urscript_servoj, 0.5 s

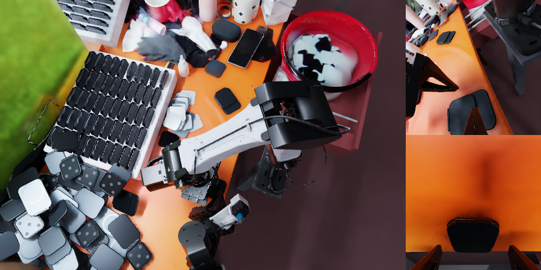R joints 34 98 53 -59 -8 32, 165 -79 29, -27 -1 -96, 1 -100 0, 78. L joints -49 82 10 36 33 53, 124 -57 49, 5 -87 -50, -86 22 -46, 0. Camera 146 7 770, 11 -28 -96, -93 -36 0
servoj([0.5946, 1.7039, 0.9287, -1.0291, -0.1408, 0.5660]) # right
rq_move(44) # right
servoj([-0.8475, 1.4290, 0.1726, 0.6229, 0.5704, 0.9296]) # left
rq_move(255) # left

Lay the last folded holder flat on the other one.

servoj([0.5966, 1.7316, 0.8871, -0.9324, -0.1428, 0.5768]) # right
rq_move(42) # right
servoj([-0.8419, 1.4283, 0.1717, 0.6159, 0.5702, 0.9366]) # left
